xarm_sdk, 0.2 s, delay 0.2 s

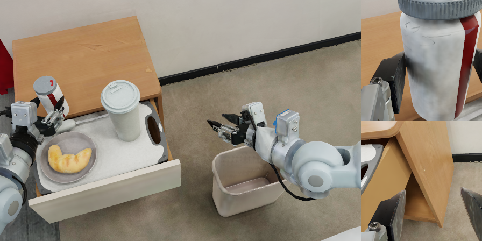R 509 -176 395, 83 32 -46, 23 -94 -23, 49. L 654 204 476, 87 -41 -26, -43 -90 0, 52. Camera 92 77 1134, 51 -18 -84, -34 -94 0
right.set_servo_cartesian([508.7, -175.8, 394.6, -153.7, -59.0, -9.0])
right.set_gripper_position(409)
left.set_servo_cartesian([654.0, 204.3, 475.8, 179.8, -75.0, -25.1])
left.set_gripper_position(437)

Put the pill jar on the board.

right.set_servo_cartesian([508.4, -175.5, 394.3, -153.7, -59.0, -9.1])
right.set_gripper_position(414)
left.set_servo_cartesian([603.3, 186.5, 474.8, 180.9, -75.0, -28.1])
left.set_gripper_position(209)
